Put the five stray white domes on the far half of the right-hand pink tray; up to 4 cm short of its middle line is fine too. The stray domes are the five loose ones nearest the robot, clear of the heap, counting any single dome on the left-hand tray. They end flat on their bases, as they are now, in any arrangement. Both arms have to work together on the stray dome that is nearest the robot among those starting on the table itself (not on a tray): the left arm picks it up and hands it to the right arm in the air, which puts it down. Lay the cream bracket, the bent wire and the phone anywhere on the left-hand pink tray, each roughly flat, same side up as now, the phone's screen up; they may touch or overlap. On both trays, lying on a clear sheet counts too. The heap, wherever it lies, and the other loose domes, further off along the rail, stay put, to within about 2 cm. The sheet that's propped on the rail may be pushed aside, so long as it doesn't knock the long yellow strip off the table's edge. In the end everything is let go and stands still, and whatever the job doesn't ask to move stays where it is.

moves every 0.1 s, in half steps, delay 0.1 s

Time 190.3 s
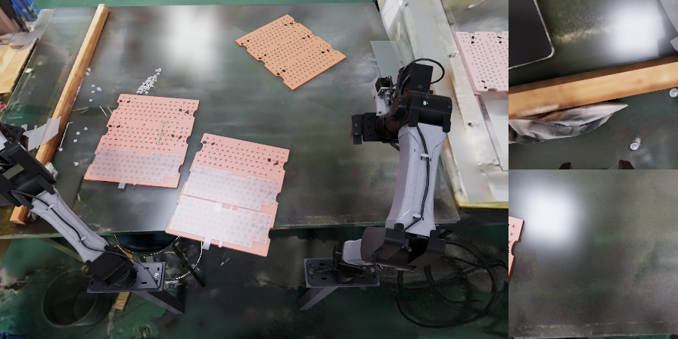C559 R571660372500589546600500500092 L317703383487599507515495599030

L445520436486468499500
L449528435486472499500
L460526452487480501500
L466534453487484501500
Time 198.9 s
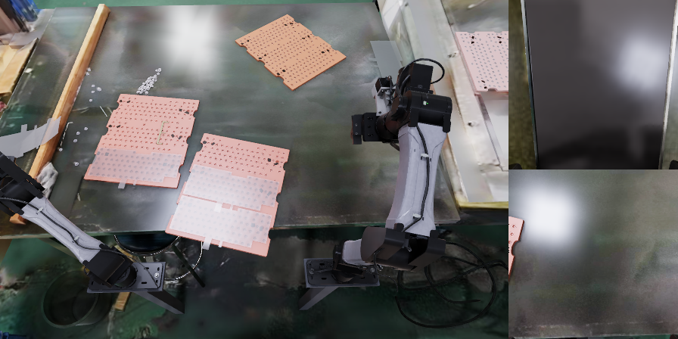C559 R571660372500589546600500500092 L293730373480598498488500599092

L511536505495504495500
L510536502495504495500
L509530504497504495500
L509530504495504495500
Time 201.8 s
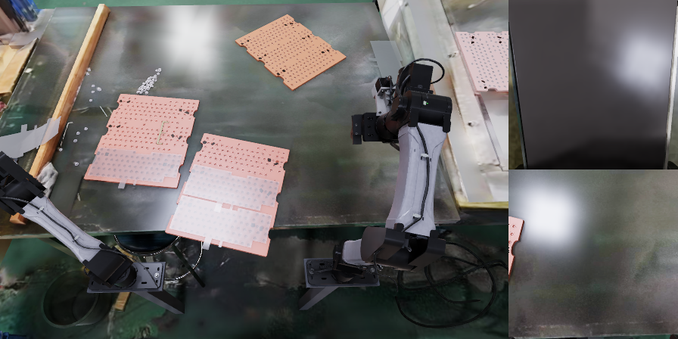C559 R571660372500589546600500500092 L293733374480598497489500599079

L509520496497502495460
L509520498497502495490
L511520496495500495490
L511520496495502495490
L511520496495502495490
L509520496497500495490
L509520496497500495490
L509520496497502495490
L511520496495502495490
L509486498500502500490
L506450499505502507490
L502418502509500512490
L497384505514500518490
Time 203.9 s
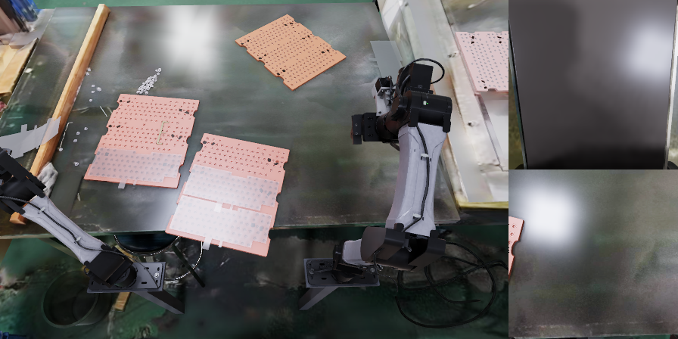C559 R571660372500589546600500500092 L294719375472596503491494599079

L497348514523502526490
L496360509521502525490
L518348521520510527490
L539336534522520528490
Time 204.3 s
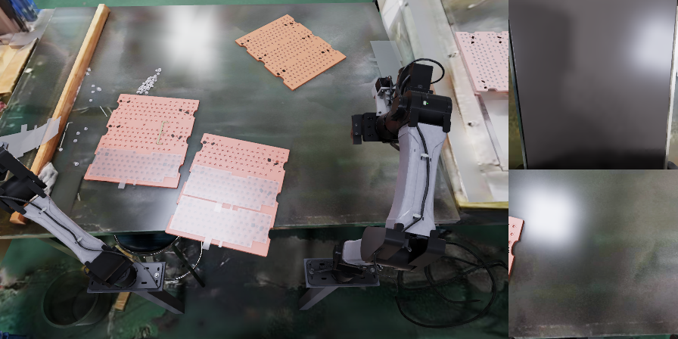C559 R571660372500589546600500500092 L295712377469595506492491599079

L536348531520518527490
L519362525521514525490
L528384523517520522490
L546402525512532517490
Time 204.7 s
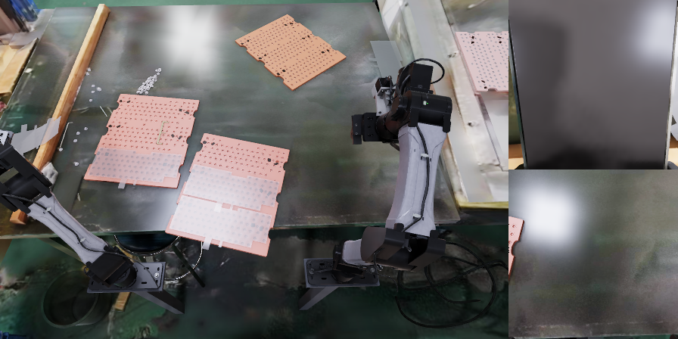C559 R571660372500589546600500500092 L302704382466593511501489599079

L544402524512532517490
L552392541516538520490
L561388547518542521490
L555390539518538519490
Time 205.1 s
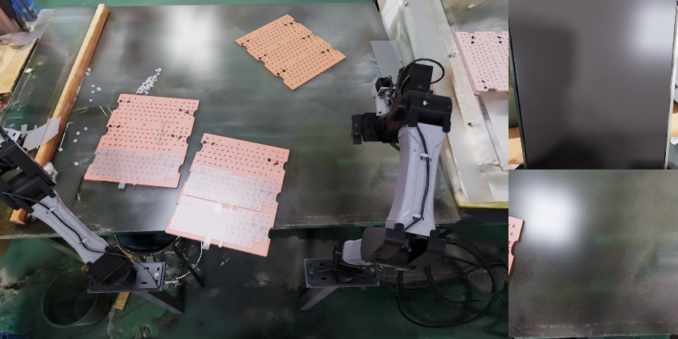C559 R571660372500589546600500500092 L311705384470595511515493599079

L556394544518540519490
L560398544516542518490
L555402537517536516490
L560402541517540514490
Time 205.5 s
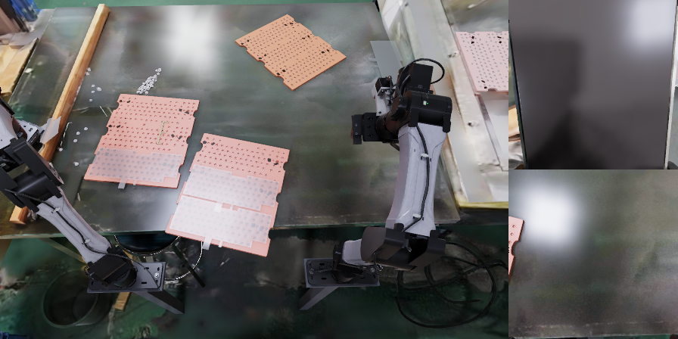C559 R571660372500589546600500500092 L322703390473595514534495594079

L567402540517542514490
L558404532516536512490
L567406532516540512490
L572408533514542509490
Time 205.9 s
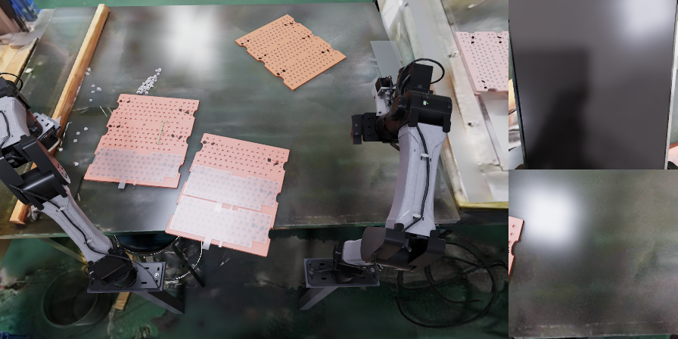C559 R571660372500589546600500500092 L332703396476596517551497586079

L564410527514536509490
L572410527515540507490
L576412526515544507490
L561412518517536508490
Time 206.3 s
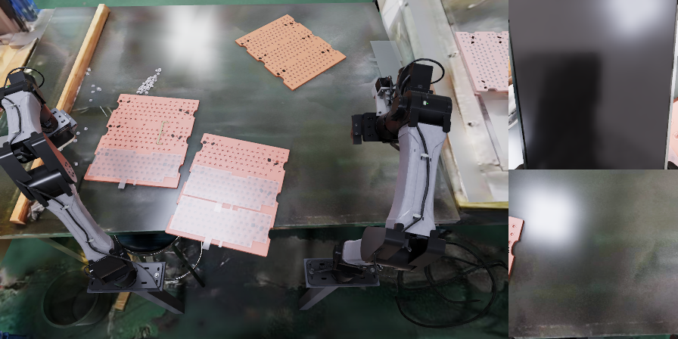C559 R571660372500589546600500500092 L343703401481596518567500574079

L568416518515540506490
L574420517513544505490
L559420511516536504490
L569424514514540503490
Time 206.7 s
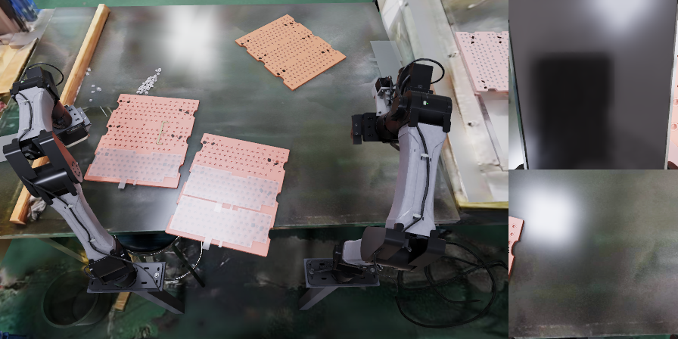C559 R571660372500589546600500500092 L354703404485597518580501560079

L575426513514542501490
L559424509514534501490
L571428512514540501490
L577430514512544501490
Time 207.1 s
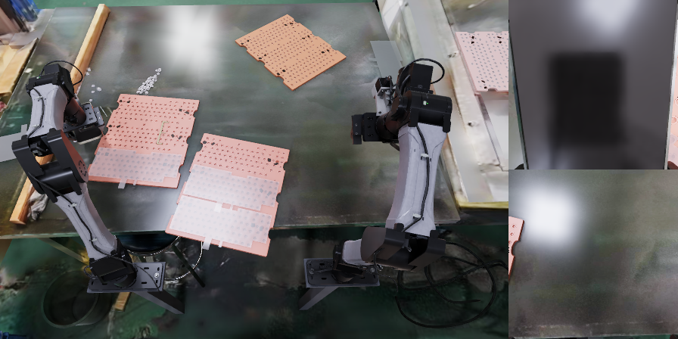C559 R571660372500589546600500500092 L364703407489598517590502544079

L561430512514536501490
L570432516513540499490
L576434519513542497490
L558434517513534497490
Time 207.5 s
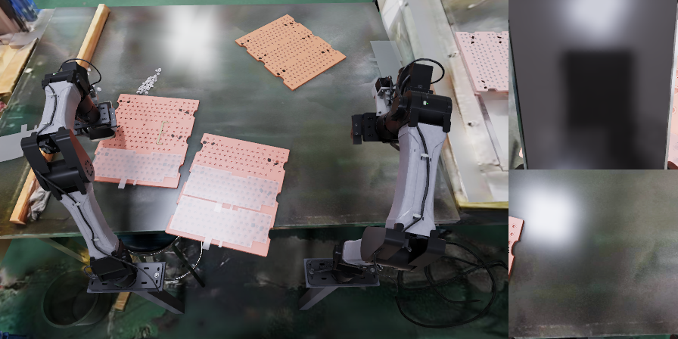C559 R571660372500589546600500500092 L375704408493599515597503526079

L564444525511540496490
L565460529510544494490
L557488536507538495490
L557510540508530494490
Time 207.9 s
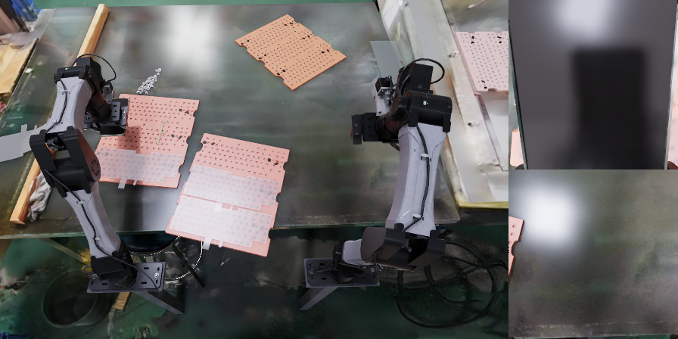C559 R571660372500589546600500500092 L385703411496599515600503507079

L537526543512520494490
L519532550516512493490
L506536555518506494490
L503540558520504494490
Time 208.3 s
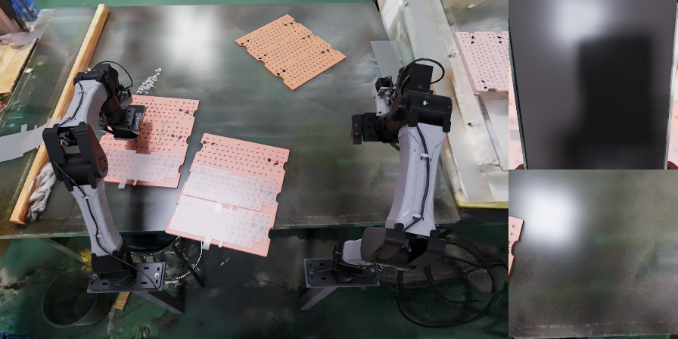C559 R571660372500589546600500500092 L391713413498599511600502497079

L502526554520504494490
L503510548520504494490
L506494546522504495490
L506492545520504494490
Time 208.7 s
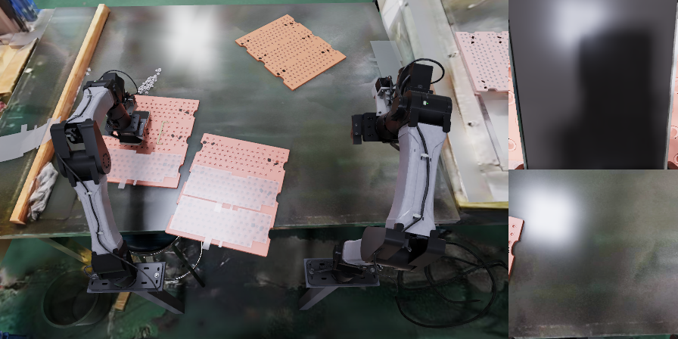C559 R571660372500589546600500500092 L390724417498599511600502497079

L507494543517504496490
L507500541515504495490
L507496541517504496490
L508492539515502495490
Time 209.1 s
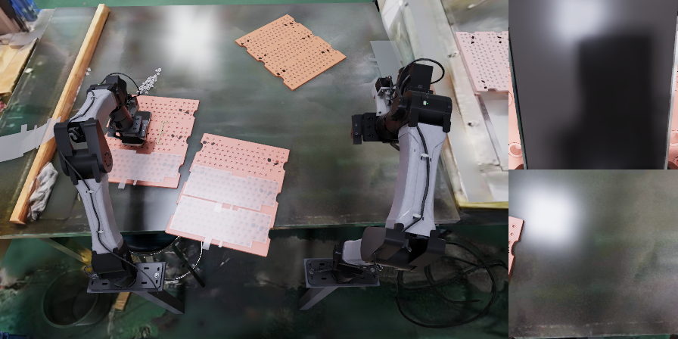C559 R571660372500589546600500500092 L390728420498599513600502496079

L507494532513502495490
L506490526512502494490
L507492522510502494490
L506496520507502495490
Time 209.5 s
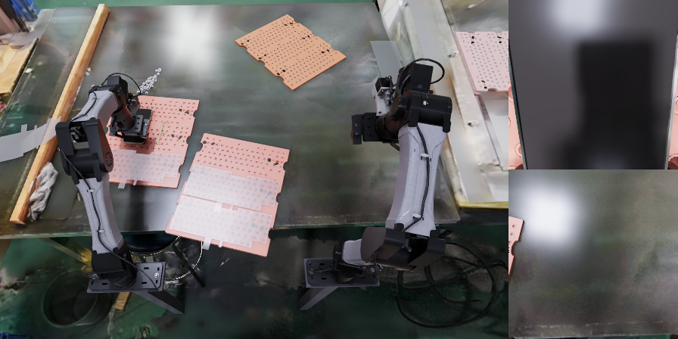C559 R571660372500589546600500500092 L390730423498599516600502496079

L506500520507502495490
L506502520507502495490
L507500516505502495490
L507498516505502495490
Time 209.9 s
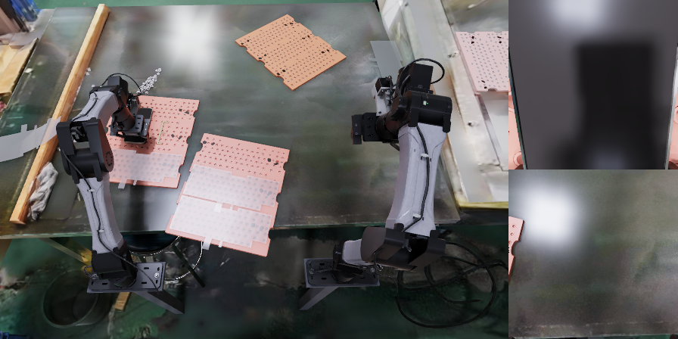C559 R571660372500589546600500500092 L390730423499599517600502496079

L507498516505502495490
L507500516505502495490
L507498516505502495490
L507498516505502495490
L507498516505502495490
L507498516505502495490
L507498516505502495514
L507498516505502495514
L507500516505502495513
L508500512505502495500
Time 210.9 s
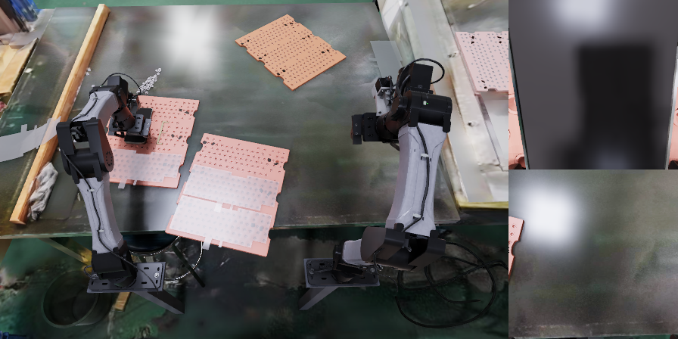C559 R571660372500589546600500500092 L390730424499598517600502496091

L506500512503502495500
L506500512503502495500
L506500512503502495500
L508500512503502495500
L507456516515502497500
L506412520525502498500
L505370524533502499500
L506328528543502500500
L503336530541502499500
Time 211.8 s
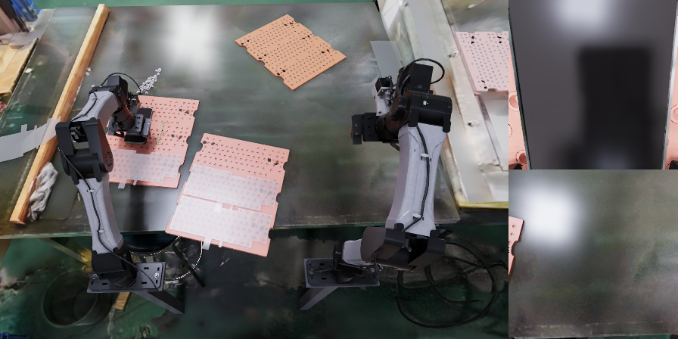C559 R571660372500589546600500500092 L390728424498598519600502496092

L502362525535502500500
L504402519525502498500
L504426517519502496500
L503428515519502496500
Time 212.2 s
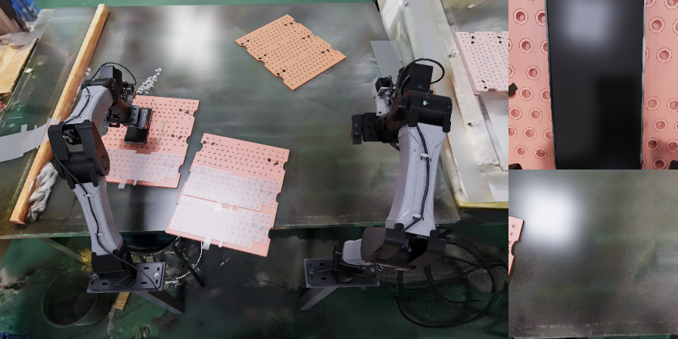C559 R571660372500589546600500500092 L390718426497596528600504496092

L505428515519502496500
L505428515519502496500
L505428515519502496500
L503428515519502496500
L505430515519502498500
L503430515519502498500
L503430515519502498500
L503430515519502498500
L503430515519502498500
L503430515519502498500
L503436515517502498500
L501454513513502497500
L500480508507502497500
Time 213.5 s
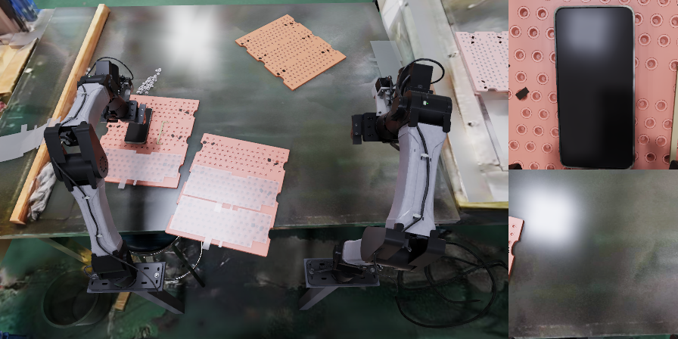C559 R571660372500589546600500500092 L391710427498594534600504496092

hold
L500504502
L498504502
L498504502
L498504502
L498506502
L498504502
L473504486502496500460
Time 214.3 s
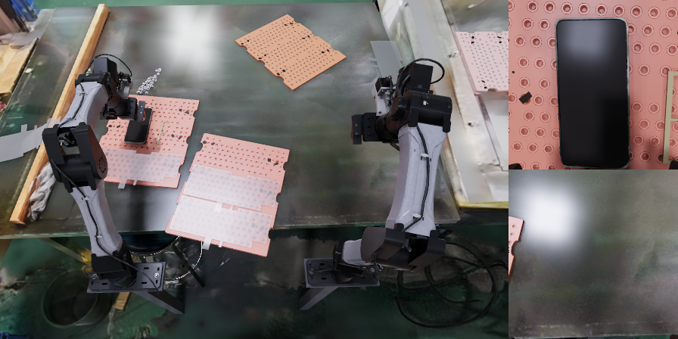C559 R571660372500589546600500500092 L391708428499593536600503495092

L447502470504492501460
L426502454506490499460
L430498465506490499462
L427498469508490500472
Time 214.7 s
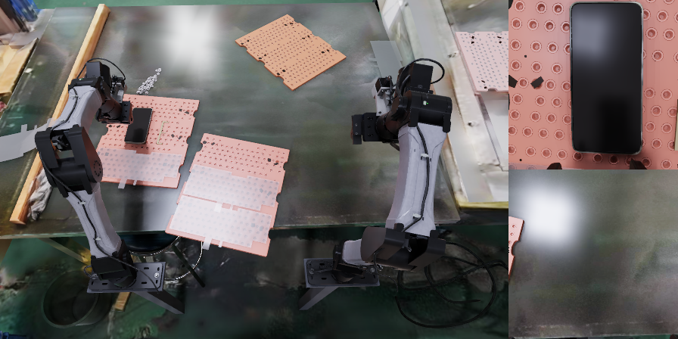C559 R571660372500589546600500500092 L386708423498593536600503499034

L433504468508492500490
L428510457506490499500
L438508467506492499500
L435504469508492500500
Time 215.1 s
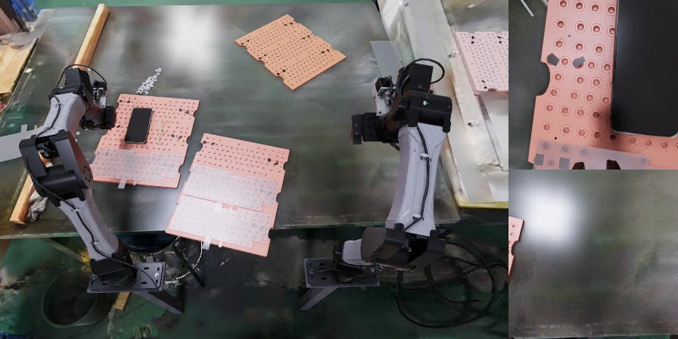C559 R571660372500589546600500500092 L375707417496592539600503505015

L436506465508492500500
L426508454508492500500
L438506465506492499500
L438506465508492500500
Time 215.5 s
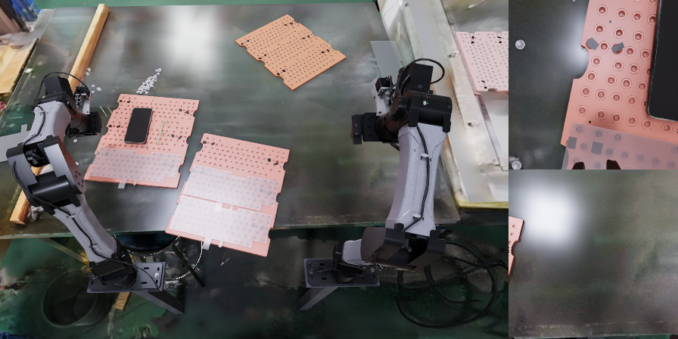C559 R571660372500589546600500500092 L365706411494590542599502510015

L439506463508492500500
L429510453509490498500
L439508463508492500500
L439508463508492500500
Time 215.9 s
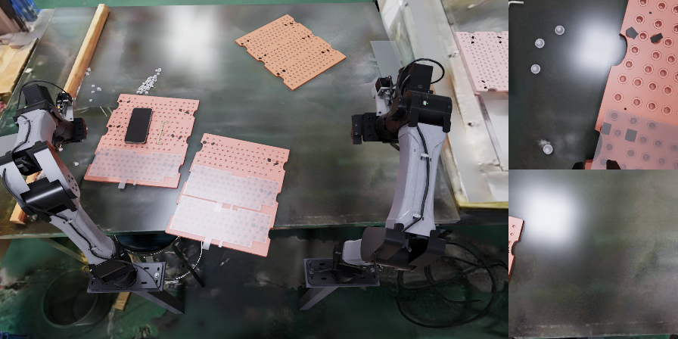C559 R571660372500589546600500500092 L355705404491589545599502516015

L441508464509494498500
L430510455511492498500
L441510462508492500500
L441522472506492499500
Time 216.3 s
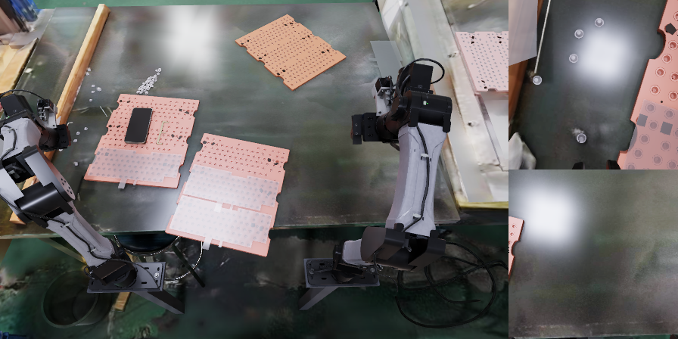C559 R571660372500589546600500500092 L344705398488587548598501522015

L440530484508494500500
L453532489507496497500
L452550495
L462568504
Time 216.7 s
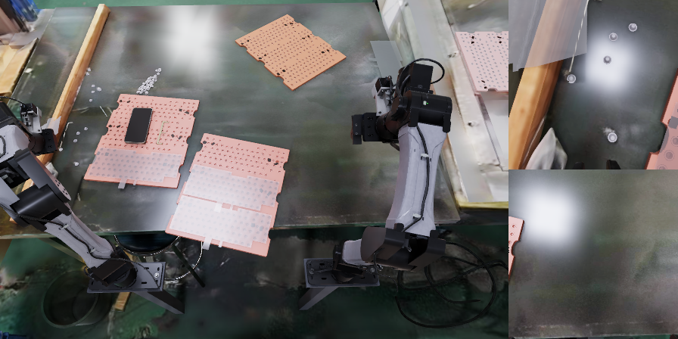C559 R571660372500589546600500500092 L336703395484584552597502526015

L464584514495502493500
L461590520495502493500
L465568517
L465554519
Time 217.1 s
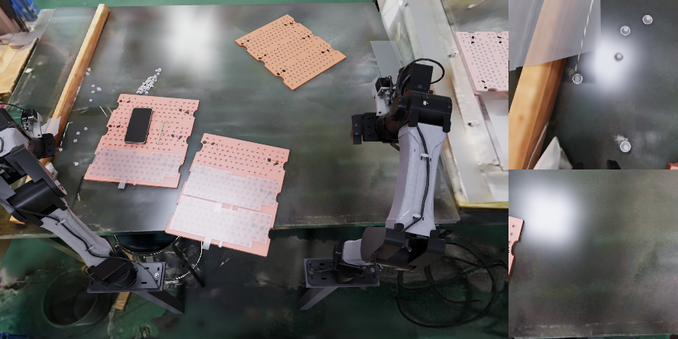C559 R571660372500589546600500500092 L333712397487585551597500525015

L465546519
L463550520
L471550512
L473552508
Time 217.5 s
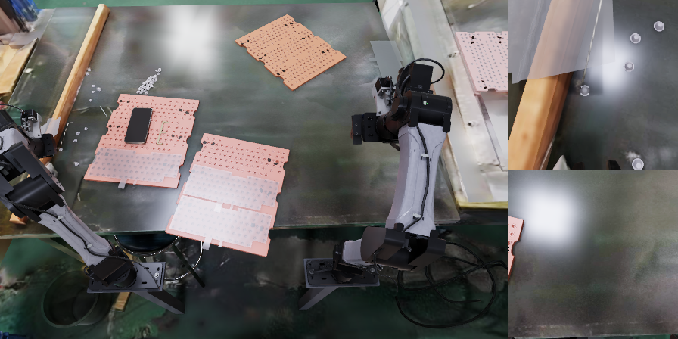C559 R571660372500589546600500500092 L329714399486584552597500525015

L476548507
L473548510
L473550508
L475550509
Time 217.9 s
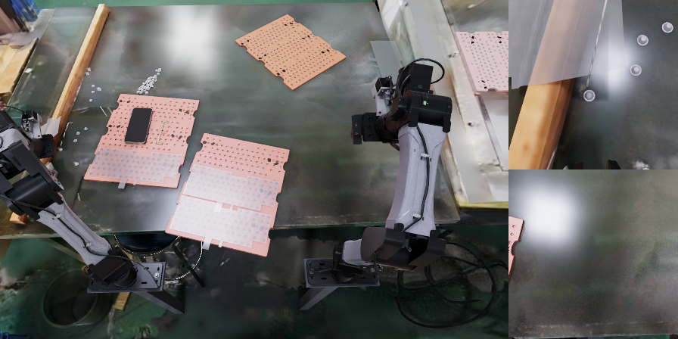C559 R571660372500589546600500500092 L328716400486584552597501525015

L476550507
L479548503
L481544502
L484540500
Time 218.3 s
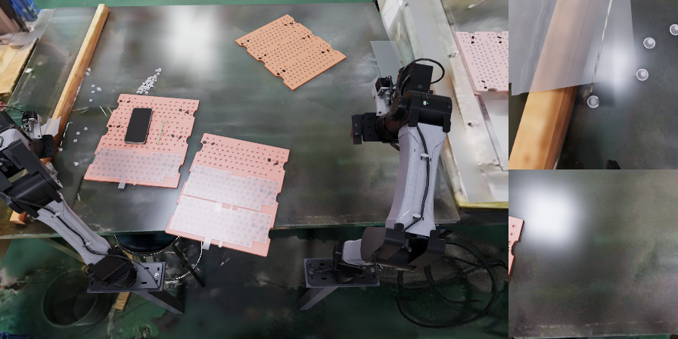C559 R571660372500589546600500500092 L327718401486584552597501525015

L485538501
L486540499
L486540499
L488536497
L490526498
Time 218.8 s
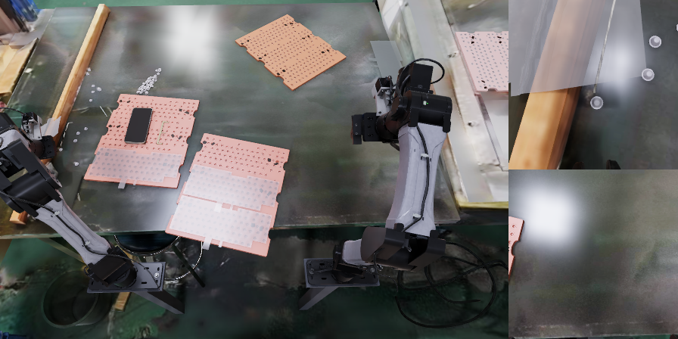C559 R571660372500589546600500500092 L326720402487584552597500525015

L492524500
L492524500
L492524500
L492524498
L492524498
L494522499
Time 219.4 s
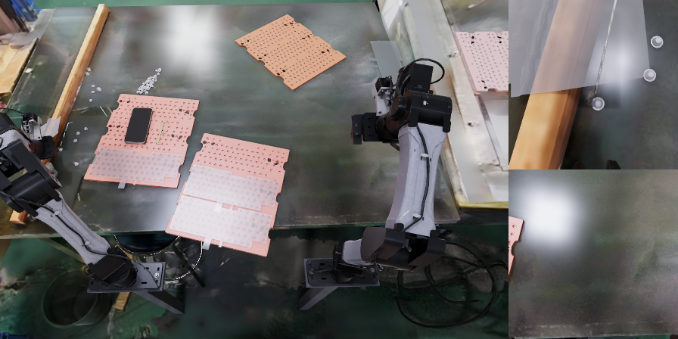C559 R571660372500589546600500500092 L325721402487584552597500525015

L494518499
L496516499
L496516499
L496518499
L496518499
L496518499
L496518499
L497518497
L497514497
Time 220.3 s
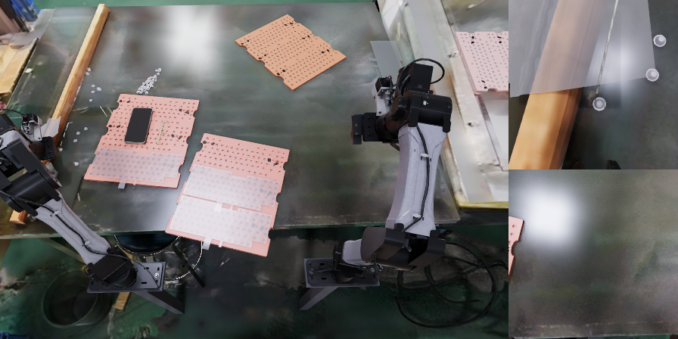C559 R571660372500589546600500500092 L325722402487585552597500525015

L497510497
L496510499
L498510500
L492512527
L487514557498496500500
L490516580
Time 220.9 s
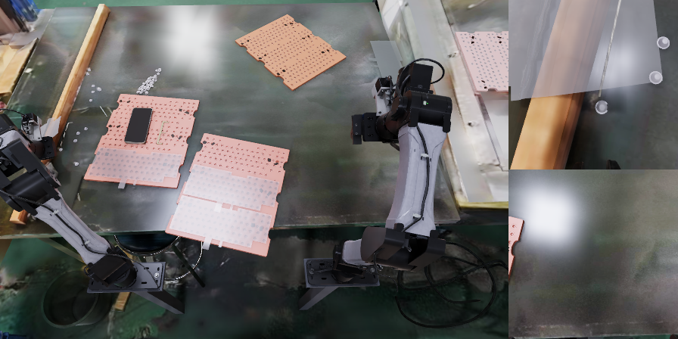C559 R571660372500589546600500500092 L323722404486584553597500525015

L506520583495496495500
L518524557491496494500
L519526552487494493500
L513528552485490493500
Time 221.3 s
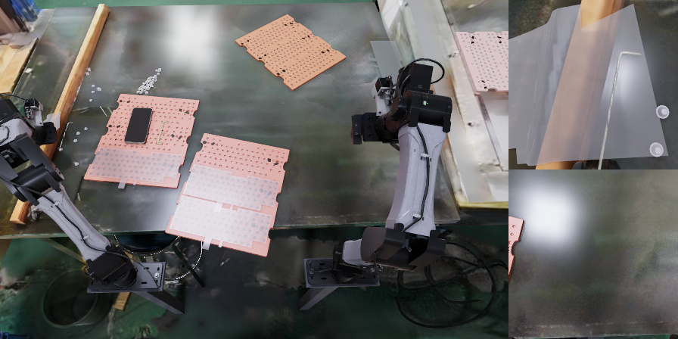C559 R571660372500589546600500500092 L321721419486581557597501523015

L508528545487490493500
L515532551487492493500
L519534552485492493500
L514532546487492495500
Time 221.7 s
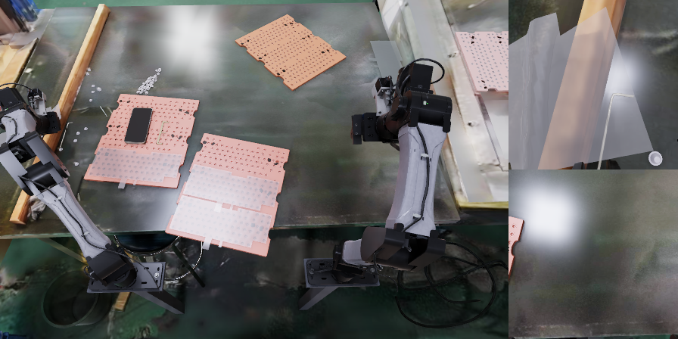C559 R571660372500589546600500500092 L320720430486581557597501523015

L517534549499492496500
L519538552511490498500
L510534547514490501500
L507528567525492506500
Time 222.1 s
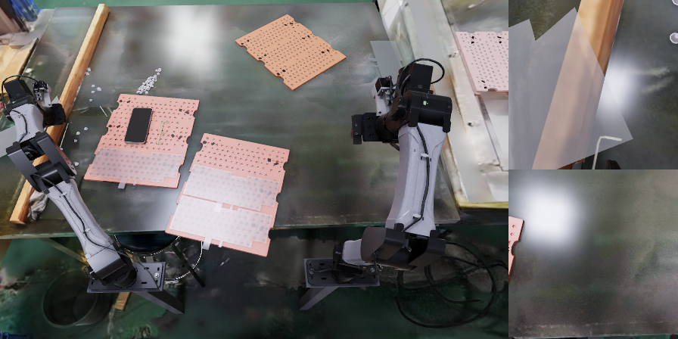C559 R571660372500589546600500500092 L321720439485578561597500524015

L506528581535494508500
L507532567528494504500
L519528553520494503500
L527518543515496499500
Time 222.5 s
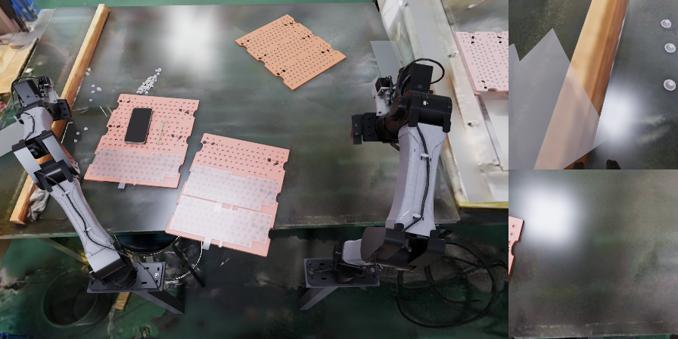C559 R571660372500589546600500500092 L321721449481568571597501525015

L542510514495496495500
L549508491479494491500
L549510474472494489500
L543498467469492491500
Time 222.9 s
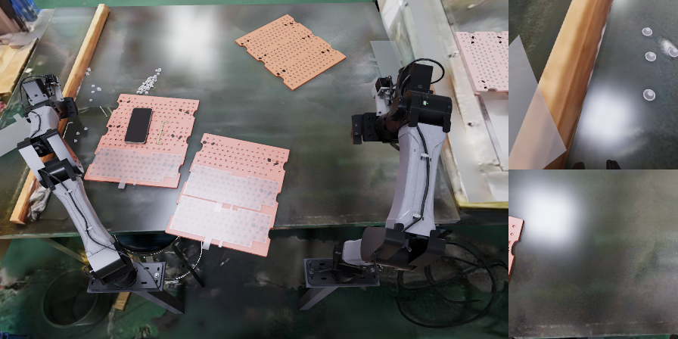C559 R571660372500589546600500500092 L327721451483568571597499523015

L533490464473492494500
L526486465477492495500
L524484467478492497500
L523478470482492498500
